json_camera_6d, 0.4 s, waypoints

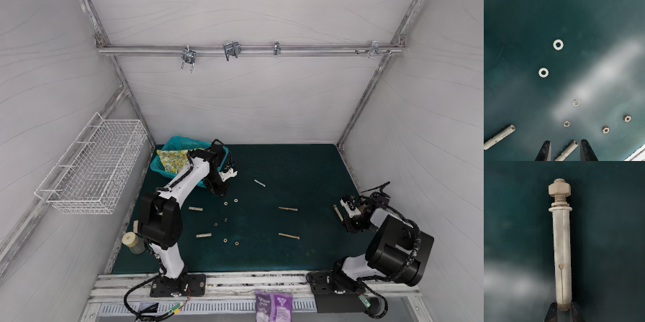R 472 283 898, -8 34 94, 98 -13 13, 10. L -85 141 847, 21 62 75, 74 40 -54, 23. Camera 882, 1 -65 -76
{"right": {"position": [0.472, 0.283, 0.898], "rotation": [-0.164, -0.933, 0.320, 0.984, -0.130, 0.126], "gripper": 0.010}, "left": {"position": [-0.085, 0.141, 0.847], "rotation": [0.639, -0.670, 0.377, 0.739, 0.400, -0.541], "gripper": 0.023}}

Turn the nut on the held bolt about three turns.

{"right": {"position": [0.471, 0.288, 0.896], "rotation": [-0.175, -0.929, 0.325, 0.981, -0.138, 0.134], "gripper": 0.000}, "left": {"position": [-0.089, 0.142, 0.837], "rotation": [0.635, -0.673, 0.379, 0.745, 0.404, -0.531], "gripper": 0.023}}
